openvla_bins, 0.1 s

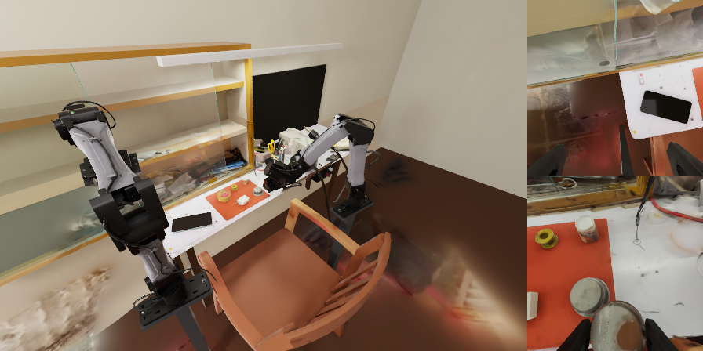R 26 42 1014, -43 18 88, 83 -30 47, 49. L -447 7 646, -25 48 84, 86 -30 42, 90. Camera 689, 0 -81 -58

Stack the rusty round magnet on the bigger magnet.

126 129 127 128 128 128 106 128 128 128 128 128 128 251
